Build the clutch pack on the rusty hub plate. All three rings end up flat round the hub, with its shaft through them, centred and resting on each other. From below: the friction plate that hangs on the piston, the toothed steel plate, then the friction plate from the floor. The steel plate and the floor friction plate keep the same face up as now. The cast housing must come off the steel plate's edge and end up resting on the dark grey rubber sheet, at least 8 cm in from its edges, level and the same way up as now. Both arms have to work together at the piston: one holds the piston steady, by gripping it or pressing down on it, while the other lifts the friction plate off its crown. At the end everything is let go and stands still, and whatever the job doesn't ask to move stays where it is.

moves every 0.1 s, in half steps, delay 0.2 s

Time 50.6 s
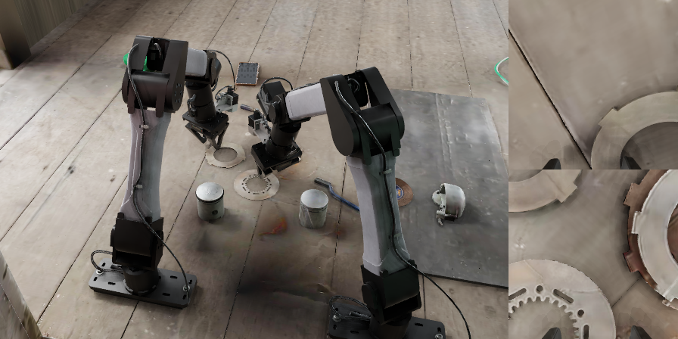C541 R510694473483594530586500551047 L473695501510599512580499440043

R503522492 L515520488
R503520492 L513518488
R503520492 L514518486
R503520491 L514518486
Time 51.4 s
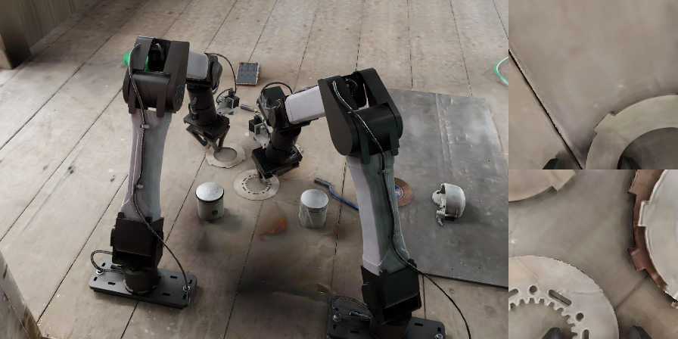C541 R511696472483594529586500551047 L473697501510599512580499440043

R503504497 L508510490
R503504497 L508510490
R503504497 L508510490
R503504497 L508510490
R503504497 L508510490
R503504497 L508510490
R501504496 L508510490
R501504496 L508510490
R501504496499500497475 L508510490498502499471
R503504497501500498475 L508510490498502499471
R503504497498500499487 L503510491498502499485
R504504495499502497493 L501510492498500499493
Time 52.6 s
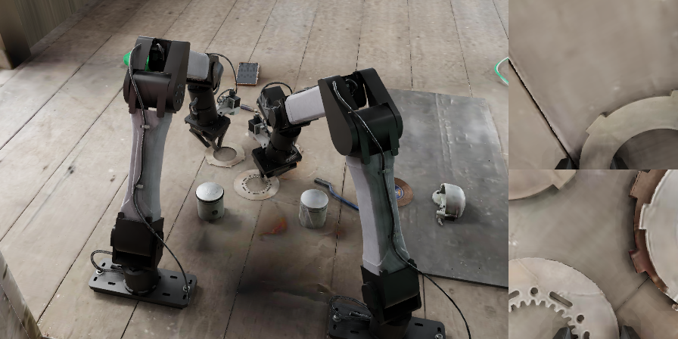C541 R510696472482594529586500551032 L474697501511599512580499440025

R503504497499502497493 L501510492497500501493
R504504495499500497493 L501510492497500501493
R504504495 L501510492
R504504495 L501510492
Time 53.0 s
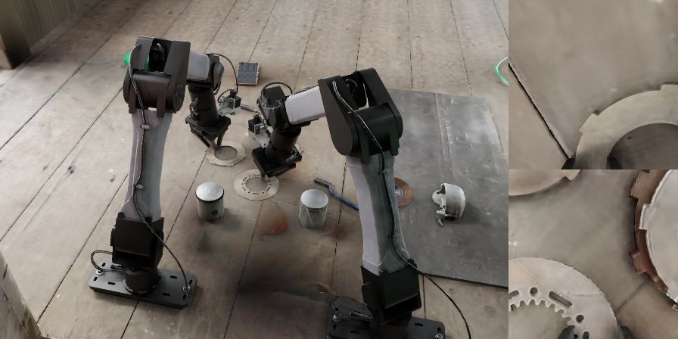C541 R510696472482594529586500552030 L474697501511599513580499440021

R504488495 L501510492
R504470495 L501510492
R505448498499502497490 L501510492
R506424502 L501510492
R514404520500510500490 L501510492
R523384544504516501490 L501510492
R524378559508520503504 L501510492
R539398571508528501500 L501510492
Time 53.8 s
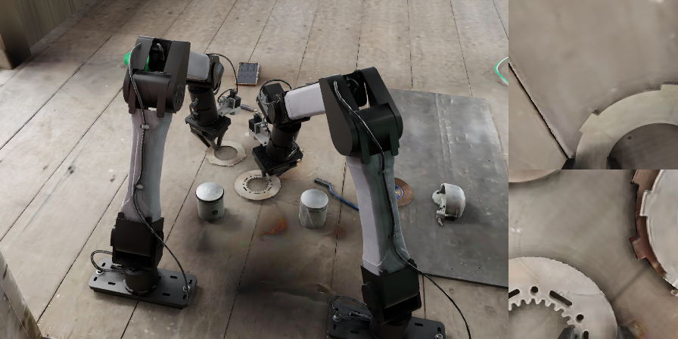C541 R511693471484596525586501551029 L474697501511599513580499440021

R549430570503536499490 L501510492
R553456566498538499490 L501510492
R552476563498536499504 L501510492
R546478557500534500500 L501510492
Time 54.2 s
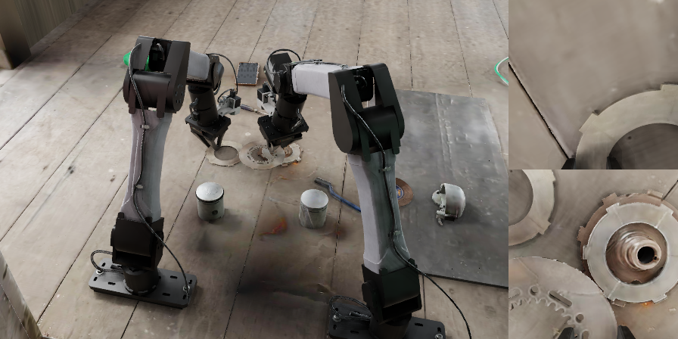C541 R515681483486594530591500542029 L474697501511599513580499440021

R537476551502530501490 L501510492
R530474547504526501490 L501510492
R526470541506522500504 L501510492
R523468536506520500500 L501510492
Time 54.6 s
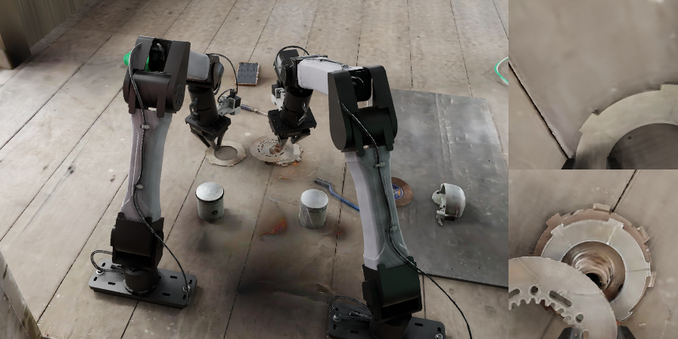C541 R521685491491595529595500530029 L474697501511599513580499440021

R520468533506518500490 L501510492
R516466531508518501490 L501510492
R517468529508516501504 L501510492
R518468528508516501500 L501510492
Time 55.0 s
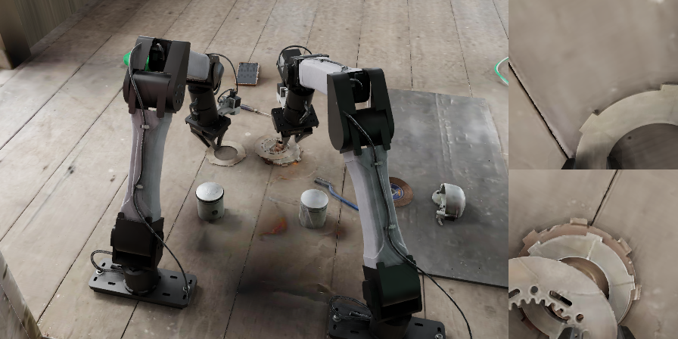C541 R524686495493595529597500524029 L474697501511599513580499440021

R518468532508516501490 L501510492
R517464529508514501490 L501510492
R513464524508512501504 L501510492
R511464517506510502500 L501510492
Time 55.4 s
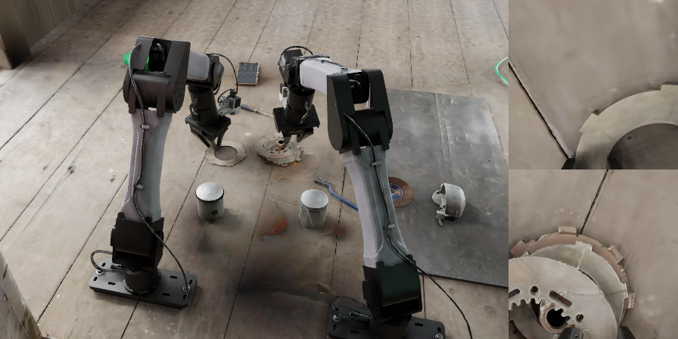C541 R525687497494595530598500521029 L474697501511599513580499440021

R510464514506510502490 L501510492
R510464514506510502490 L501510492
R510464514506510502504 L501510492
R508466513506508500500 L501510492
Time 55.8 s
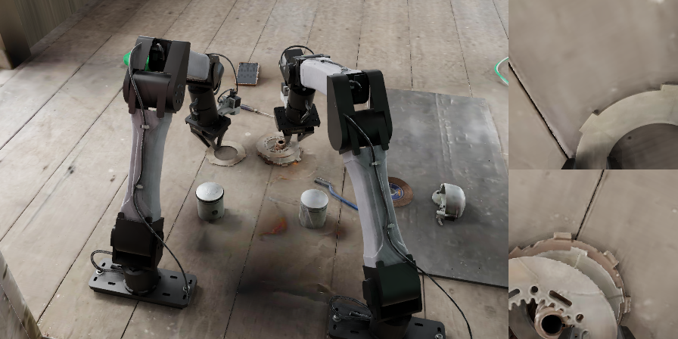C541 R525687498494595530598500520029 L474697501511599513580499440021

R506476508504506499490 L501510492
R501486503 L501510492
R500492500502500501504 L501510492
R499492502 L501510492
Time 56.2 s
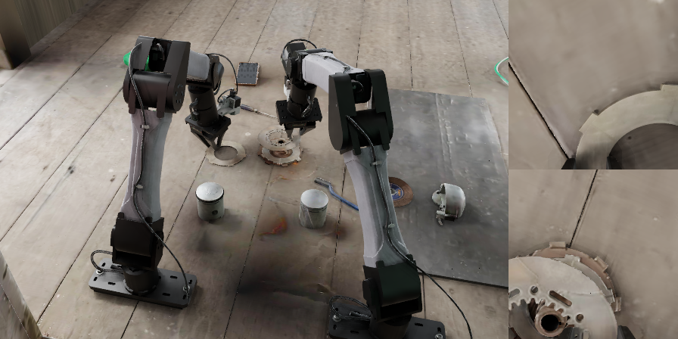C541 R527684499495595532599500516029 L474697501511599513580499440021

R497494501502498501490 L501510492
R497494501 L501510492
R499494502502500501504 L501510492
R499494502 L501510492
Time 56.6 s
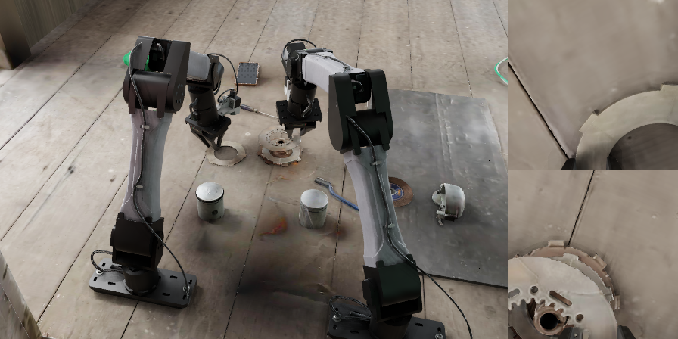C541 R527684499496595531599499516029 L474697501511599513580499440021

R499494502502500501490 L501510492
R497494501 L501510492
R499494502502500501504 L501510492
R499494502 L501510492
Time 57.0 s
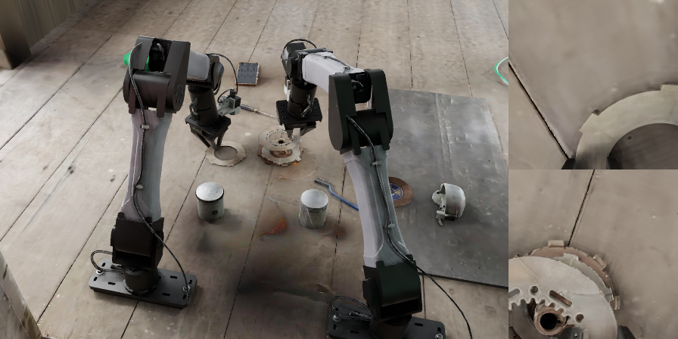C541 R527684499496595531599499516029 L474697501511599513580499440021

R502510505502500501490 L501510492
R506522508 L501510492
R507526509502500501504 L501510492
R508536507 L501510492
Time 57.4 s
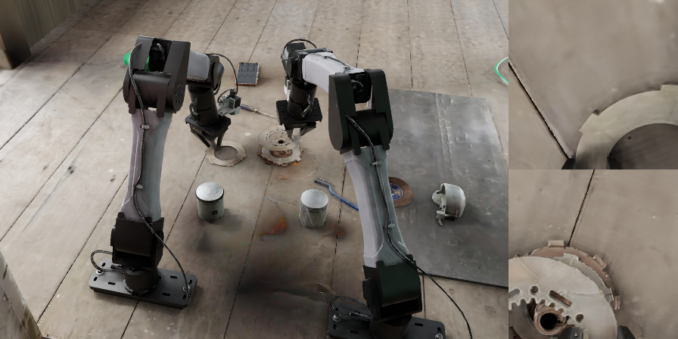C541 R527684499496595532599499516029 L474697501511599513580499440021

R504540506500498500490 L501510492
R501542504 L501510492
R500540506502498501504 L501510492
R499540504 L501510492
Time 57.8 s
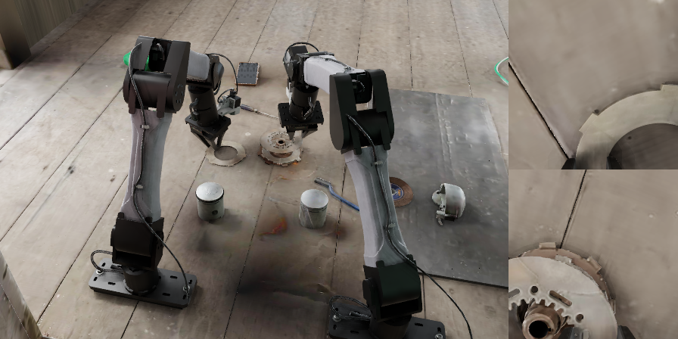C541 R528686500496595532599500515029 L474697501511599513580499440021

R499542502500498500490 L501510492
R498538506 L501510492
R500538506500498500504 L501510492
R501534504 L501510492
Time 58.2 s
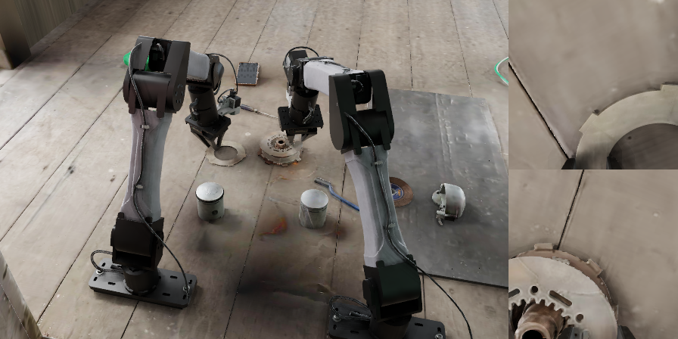C541 R528689500496595532599500515029 L474697501511599513580499440021

R499534502498498499490 L501510492
R500536500 L501510492
R501536498498498499504 L501510492
R501536498 L501510492
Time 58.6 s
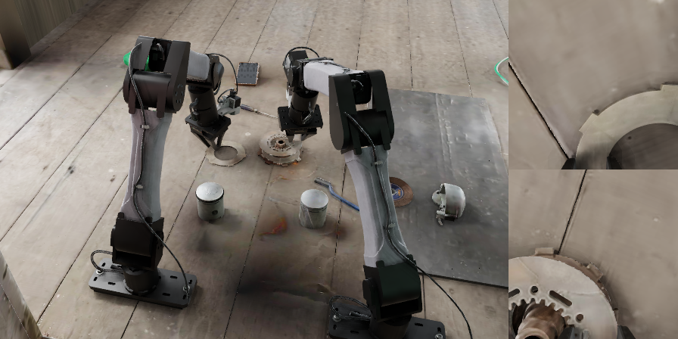C541 R528689500495594534599500515029 L474697501511599513580499440021

R501532498496498499490 L501510492
R499520502 L501510492
R499512502500498500504 L501510492
L501510492
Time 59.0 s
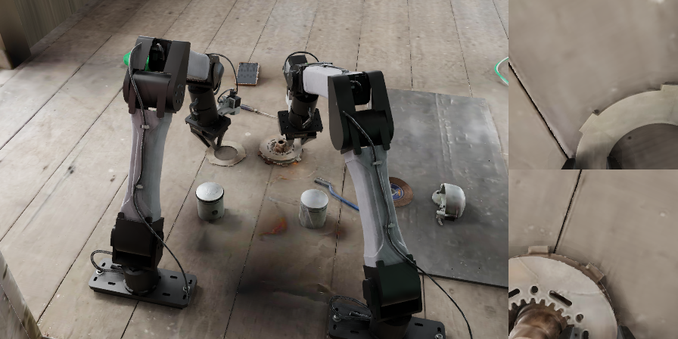C541 R528692500496594532599500515029 L474697501511599513580499440021

R499496502502498501490 L501510492
L501510492
R501498498498500499504 L501510492
L501510492
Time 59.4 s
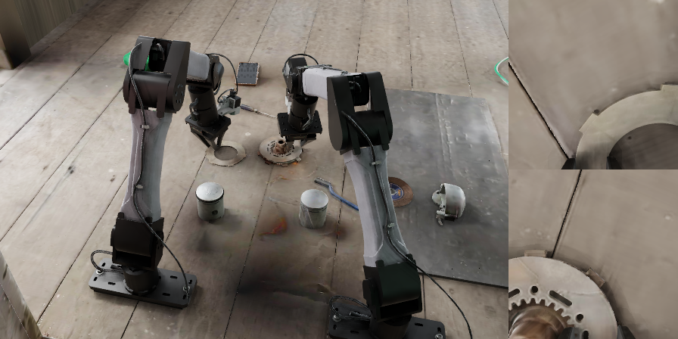C541 R528693500496594533599499515029 L474697501511599513580499440021

R499498497498500499490 L501510492
L501510492
R501498498498500499504 L501510492
L501510492
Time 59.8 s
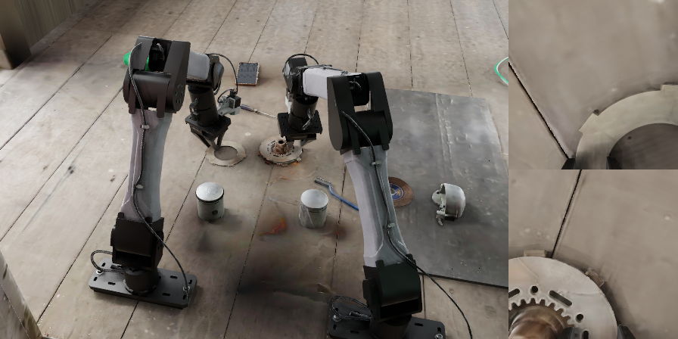C541 R528693501496594533599499516029 L474697501511599513580499440021

R499498497498500499490 L501510492
R501498498498500499514 L501510492
R501498498500500500505 L501510492
L501510492
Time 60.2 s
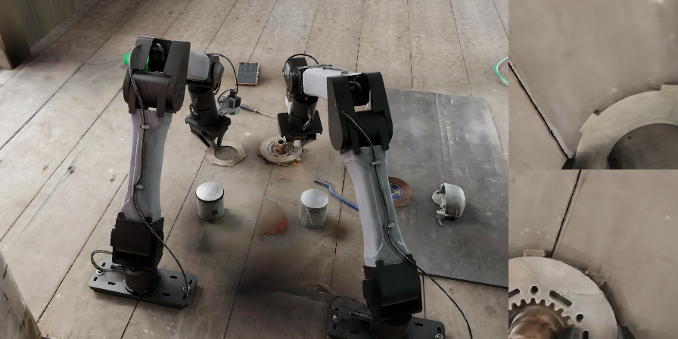C541 R528693500496594533599499516030 L474697501511599513580499440021

L501510492
L501510492
L501510492
L501510492
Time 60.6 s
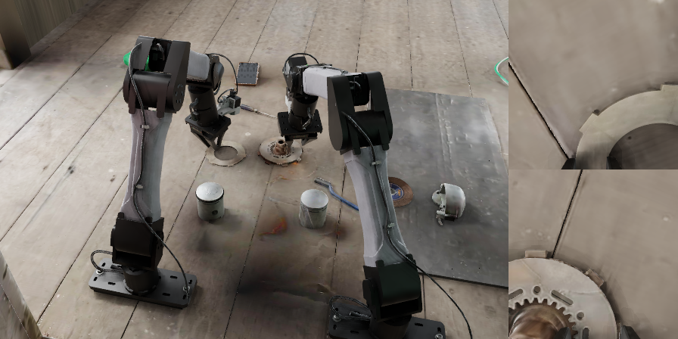C541 R528693501496594533599499516034 L474697501511599513580499440021

R499484496 L501510492
R501464496 L501510492
R501440498 L501492492
R499416502 L501474492
R508404488 L505450493
R520408467502502501500 L508424494
R538420441502502501500 L528404499498494499490
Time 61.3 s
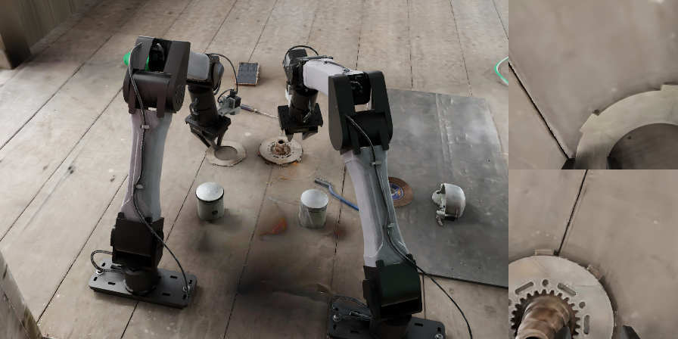C541 R528687501496594533599499516034 L474697500511599513580499440021

R551426429506504502500 L545390512503490499490
R556434426510504501500 L555388511505486498490
R550438441516504503500 L566410504503482499490
R545440452520502505500 L570434499498478499490
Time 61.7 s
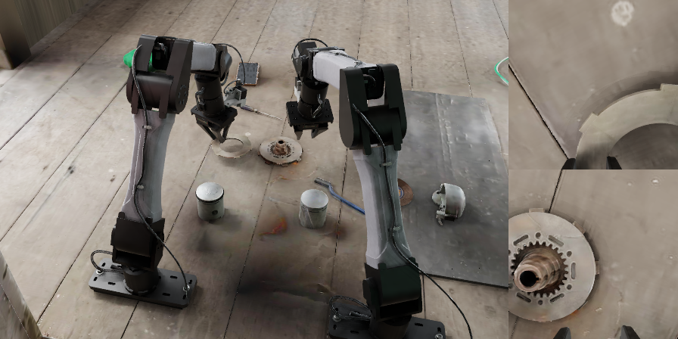C541 R534680490497596529599499514034 L480689501510599512581499441021

R541440455521502505500 L574450501497474501490
R541442457522502504500 L571476504497474501490
R534446463522500504500 L559490502497474503490
R526452473520500505500 L545494503497476501490
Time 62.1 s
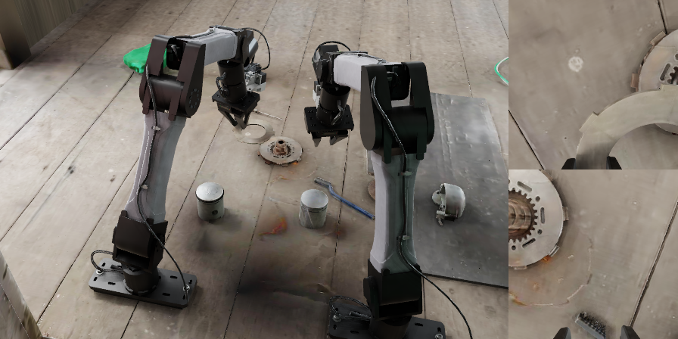C541 R543675478499595530599498511034 L494681502510598514585499447021

R519458481518500504500 L535488508499478502490
R514464486515498505500 L526480511502482501490
R510468489515498505500 L521478512504486499490
R507468492515498505500 L516480510504488499490
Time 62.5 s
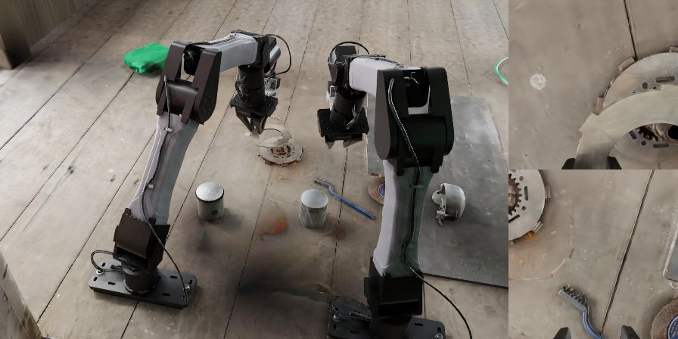C541 R549671471499594534600498509034 L503684502508599512589499455021

R504468495515498505500 L514482509502490501490
R503468497515498505500 L513482511504492501490
R503470497513498505500 L513482511504492499490
R503470497513498505500 L512480508504494499490
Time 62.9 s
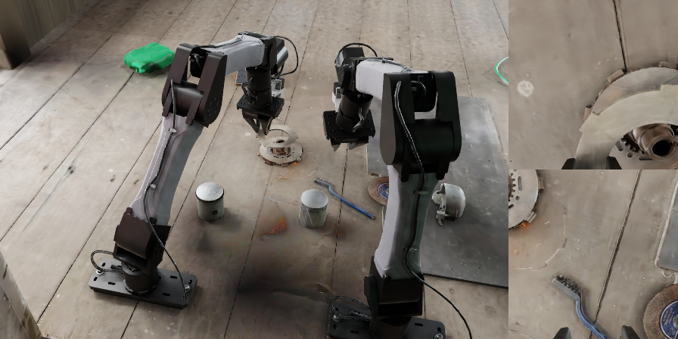C541 R551670468499594535600498508034 L506685502507599512591499459021

R501472496513498505500 L511478510504494499490
R498474499513498505500 L508478513504496499490
R496476505513498505500 L502474511
R495476509513498505500 L499472508
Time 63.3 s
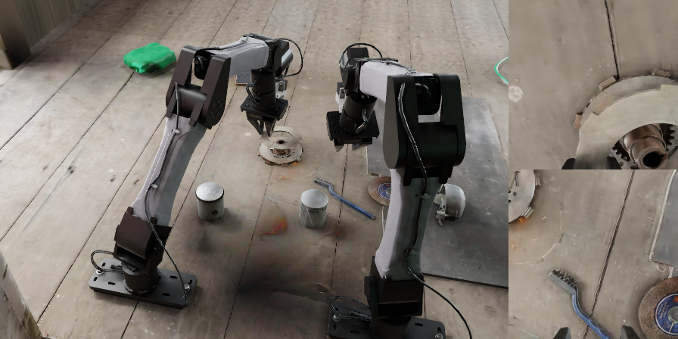C541 R553669466499593536600498508034 L509687502507599512592499461021

R495476509511498504500 L497472508
R495478509511498504500 L497472508
R495476509511498504500 L497476508
R495480509511498504500 L496484505
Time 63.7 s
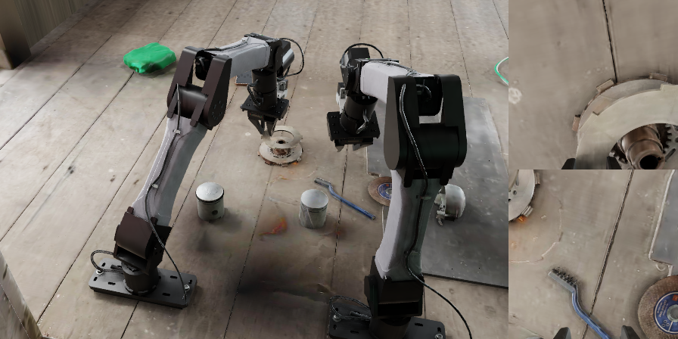C541 R553669466499593536600498508034 L509686503507599513592499462021

R496486505508498503500 L497490503
R497494503 L497494501
L497496501
hold
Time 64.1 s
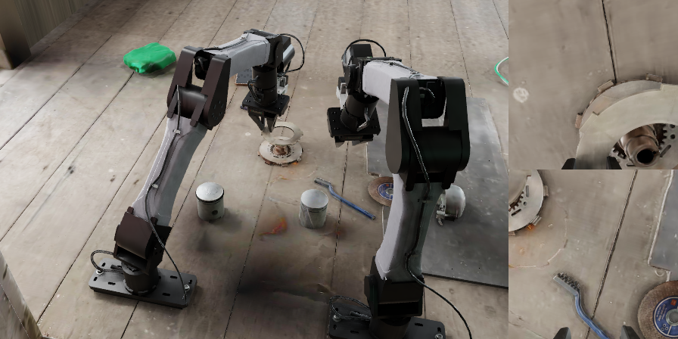C541 R552666467497591541600499509034 L509684503506599514592499462021

hold
hold
R500502500500500500540 L498512493
R500502500500500500540 L496524486
R500502500500500500539 L497526484
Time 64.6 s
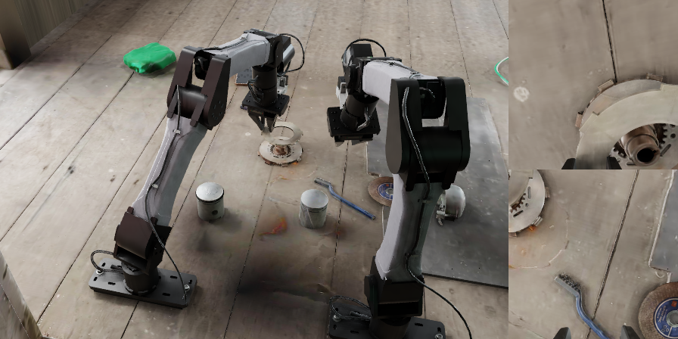C541 R552666467497591541600499509043 L509684503506599514592499462021

R500502500500500500519 L502512494506500496490
R500502500500500500510 L509492510513500494490
L511488510513500492490
L511488510513500494490
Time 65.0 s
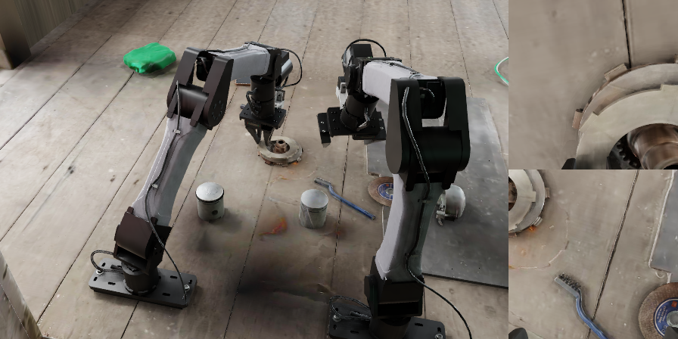C541 R552666467497591541600499509091 L507692499503600508593500462021

L510488508511500493490
L511492506510500495490
L508498503508500494490
L508500503508500496490
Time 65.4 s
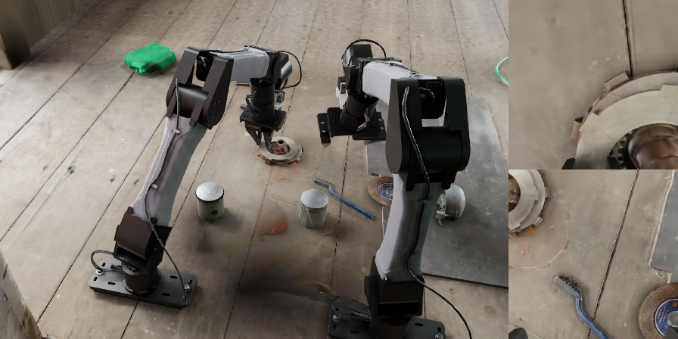C541 R552666467497591541600499509091 L507694500504599510593500463021

L508500501505502498490
L506500500
L507498498
L507498498
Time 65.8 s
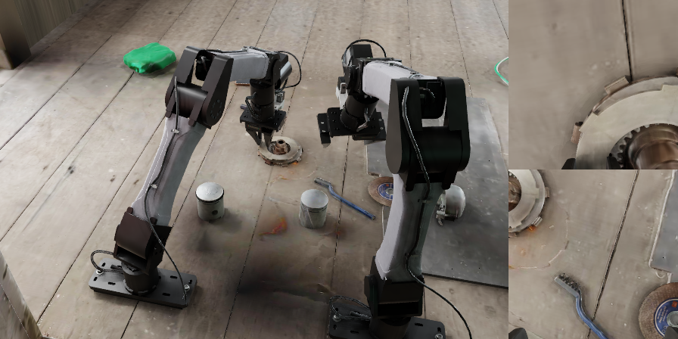C541 R552666467497591541600499509091 L507694501505599512593500463021

L507498498
L507498498
L505498498
L505498498
L503498497
L503498497
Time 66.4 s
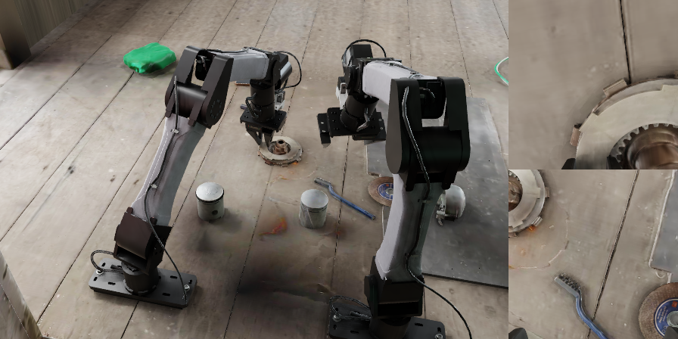C541 R552666467497591541600499509091 L508694501506599513593500463021

L501498496
hold
hold
hold
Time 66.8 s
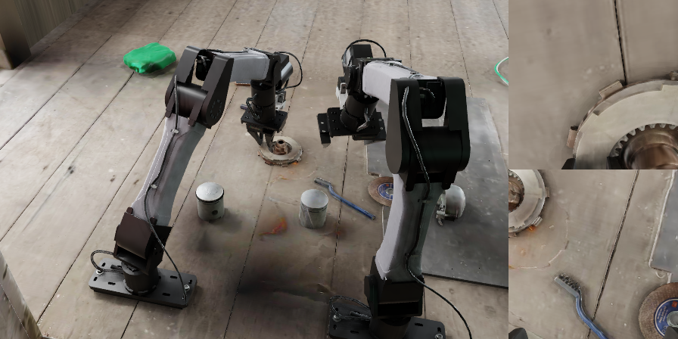C541 R552666467497591541600499509091 L508694501506599514593500462021

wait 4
L498498499500500500514
L498498499500500500505
hold
hold
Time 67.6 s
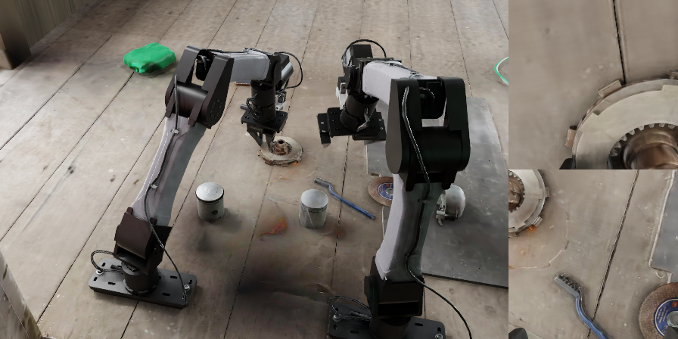C541 R552666467497591541600499509091 L508694501506599514593500462027

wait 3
L499478502
L499460502
L501436503
L504418508
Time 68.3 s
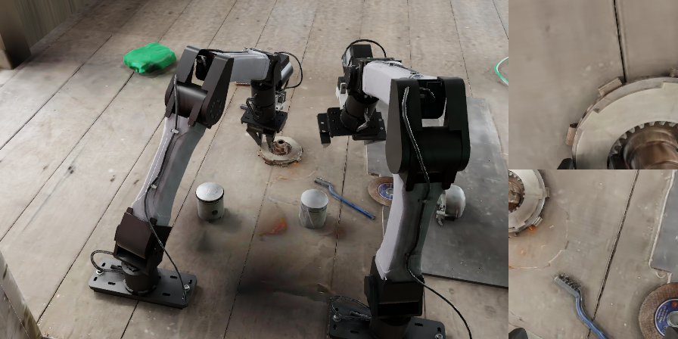C541 R552666467497591541600499509091 L508694500505599513593500462026

L498404499
L492400487
L479398465
L472396452
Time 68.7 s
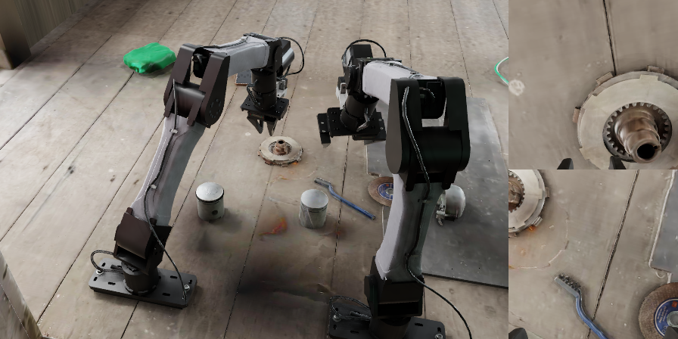C541 R552666467497591541600499509091 L509683501506599515593500462026

L471408449
L474426455
L482466468495500502500
L490496481492500504500
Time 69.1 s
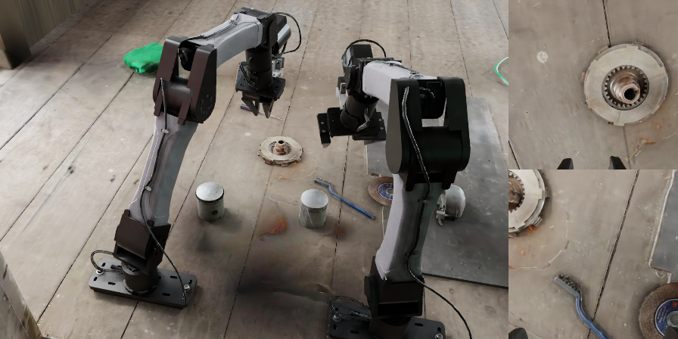C541 R552666467497591541600499509091 L506666495507598517593499462026

L494512492492500504500
L496514494493500502500
L499512497
L498512499
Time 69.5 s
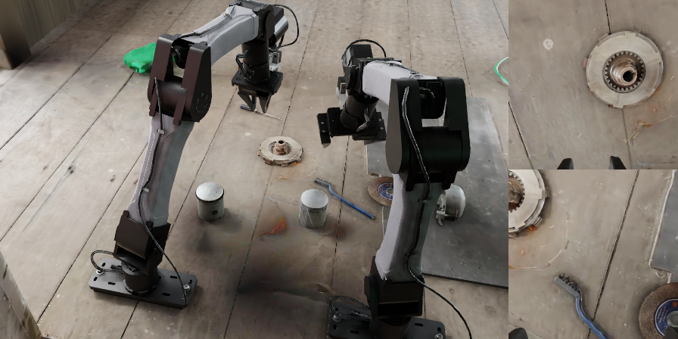C541 R552666467497591541600499509091 L504662493507598516593500462026

L498512499
L500512500
L501512503
L501512503
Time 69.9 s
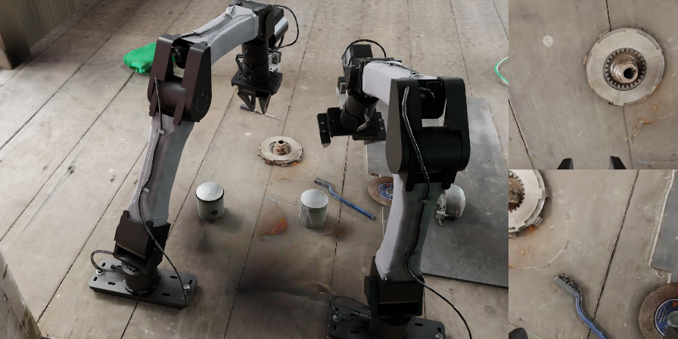C541 R552666467497591541600499509091 L504662492507599515593500462026

L501510503
L501510503
L504508501
L504504501
hold
L501496503
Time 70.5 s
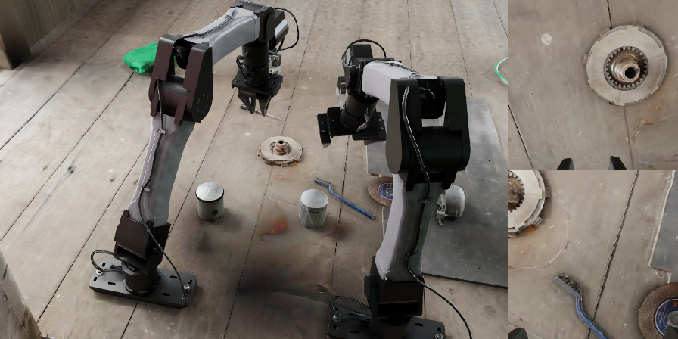C541 R552666467497591541600499509091 L504664492506599514593500462026

L501496503
L501496503
L502498501502500501540
L500500500500500500540
L500500500500500500540
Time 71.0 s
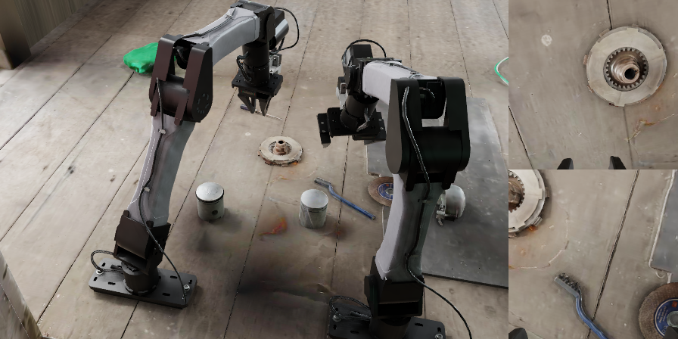C541 R552666467497591541600499509091 L504663492506599514593500462045

L497500501500500500527
L500500500500500500517
hold
hold
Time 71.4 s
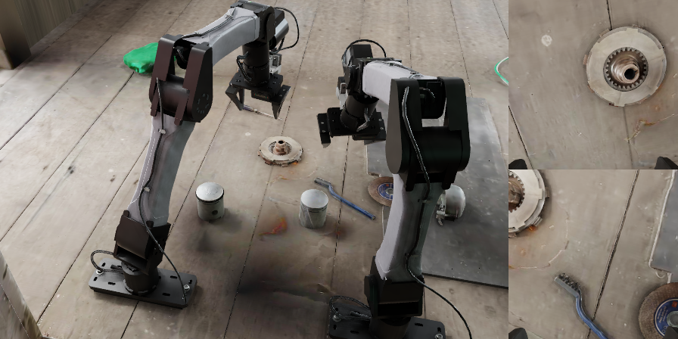C541 R552666467497591541600499509091 L504663492506599514593500462089

hold
hold
hold
hold
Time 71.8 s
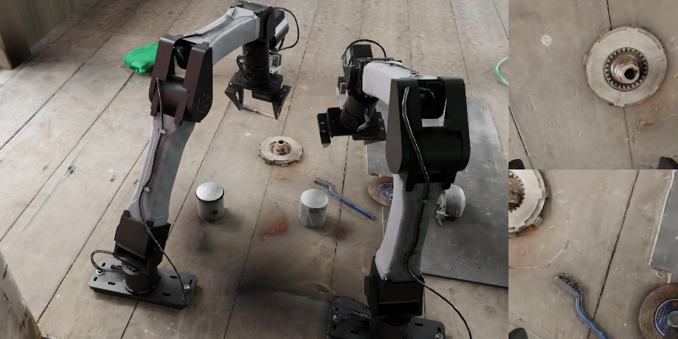C541 R552666467497591541600499509091 L504663492506599514593500462091

hold
hold
hold
hold
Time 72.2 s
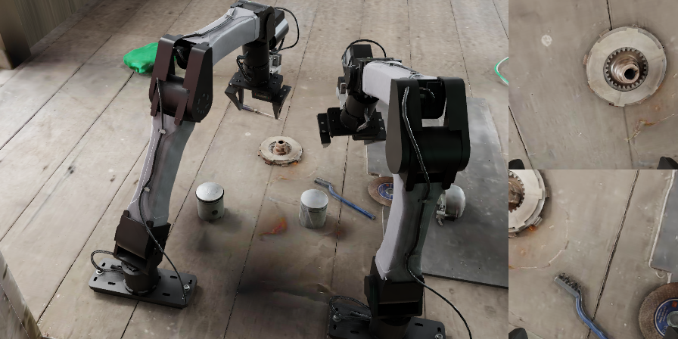C541 R552666467497591541600499509091 L504663492506599514593500462091

hold
hold
hold
hold
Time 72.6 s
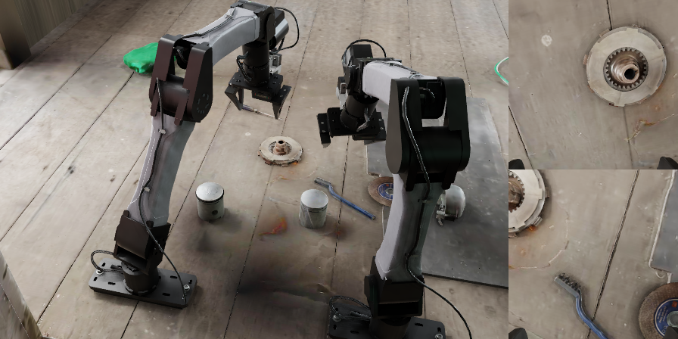C541 R552666467497591541600499509091 L504663492506599514593500462091

done
